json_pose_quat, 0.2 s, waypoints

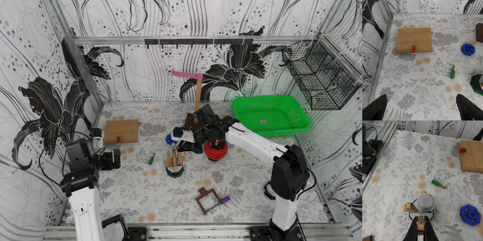R 292 72 196, -9 76 -64, 99 12 1, 10. L 245 357 240, 74 0 -67, 0 -100 0, 91. Camera -143 68 919, 63 0 -78, -1 -100 0
{"right": {"position": [0.292, 0.072, 0.196], "rotation": [0.316, -0.597, -0.680, -0.284], "gripper": 0.010}, "left": {"position": [0.245, 0.357, 0.240], "rotation": [0.001, 0.915, -0.001, 0.404], "gripper": 0.091}}

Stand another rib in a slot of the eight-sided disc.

{"right": {"position": [0.295, 0.073, 0.180], "rotation": [0.317, -0.604, -0.680, -0.270], "gripper": 0.000}, "left": {"position": [0.245, 0.358, 0.239], "rotation": [-0.002, 0.914, 0.000, 0.405]}}
